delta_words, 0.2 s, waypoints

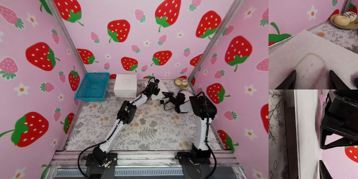R 284 758 574, -57 20 80, -5 -98 21, 20. L 222 741 632, 56 43 71, 79 0 -62, 61. Camera 798, 0 77 64, 100 0 0

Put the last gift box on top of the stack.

R left 4 up 6 tipaway 1 ccw 1 close 17 L left 2 up 33 near 4 cw 1 open 1
